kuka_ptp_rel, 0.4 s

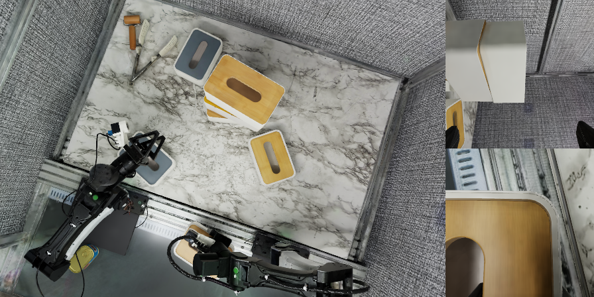R joints 105 67 36 -32 14 25, -28 -37 79, 13 48 -87, 97 -24 1, 50. L joints -18 20 17 3 12 -90, 233 189 261, 86 -51 0, 0 0 100, 93. Camera 167 -29 1199, 10 3 -99, 31 -95 0

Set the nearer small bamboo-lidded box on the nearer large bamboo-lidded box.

R: PTP_REL {A1 -8.62, A2 -2.25, A3 7.91, A4 -8.59, A5 -3.86, A6 -6.67}
R: GRIP(31.5)
L: GRIP(93.6)
